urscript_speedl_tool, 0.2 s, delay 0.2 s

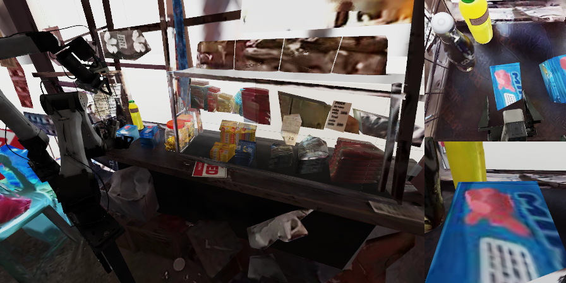R -485 441 817, 24 22 95, 97 0 -24, 91. L -516 190 801, 20 83 52, 93 0 -36, 91. Camera 469, 0 50 87, 100 1 0

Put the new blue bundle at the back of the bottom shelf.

speedl(in_tool([0.008, 0.003, 0.010, -0.01, 0.01, 0.01]), a=5) # right
rq_move(2) # right
speedl(in_tool([0.000, 0.000, 0.000, 0.00, 0.00, 0.00]), a=5) # left
rq_move(3) # left
